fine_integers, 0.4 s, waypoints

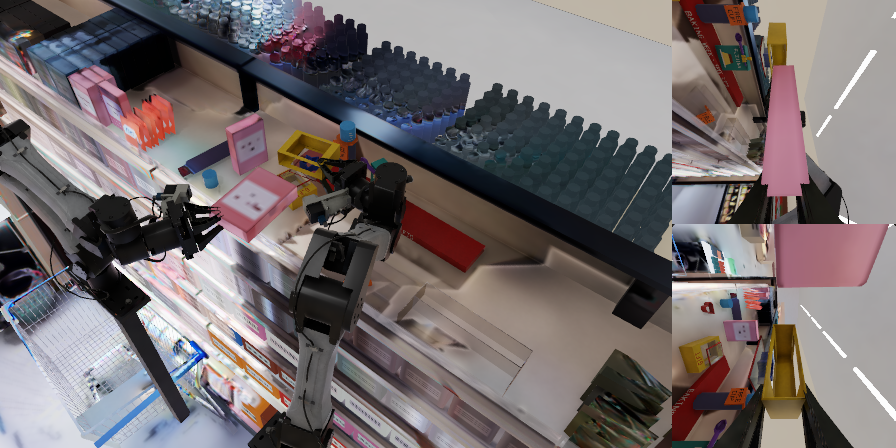R 403 1 276, 5 100 0, 1 0 100, 36. L 179 52 287, 90 -44 2, -1 2 100, 21. Camera -190 -532 1023, 50 42 -75, 64 -77 0
40264,97,27648,632,22020,21950,3627,17883,5162,28738,13679,8674,8641,2130

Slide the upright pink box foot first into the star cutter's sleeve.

37395,1034,28096,-179,22298,22417,0,19452,5182,28113,13721,9095,9074,0
